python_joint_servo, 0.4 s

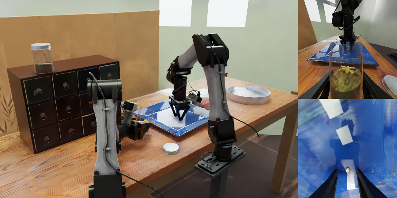R joints -21 110 75 -55 0 90, 323 -361 24, 0 1 -100, -93 36 1, 45. L joints -34 132 50 82 52 -1, 312 -128 69, 6 -100 -2, -100 -6 2, 63. Camera -430 494 559, 70 -62 -37, -66 -75 0
right.servo_j([-0.373, 1.924, 1.310, -0.952, 0.003, 1.568])
right.gripper.move(0.045)
left.servo_j([-0.592, 2.311, 0.874, 1.430, 0.907, -0.010])
left.gripper.move(0.063)

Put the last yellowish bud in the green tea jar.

right.servo_j([-0.373, 1.924, 1.308, -0.950, 0.009, 1.571])
right.gripper.move(0.009)
left.gripper.move(0.022)
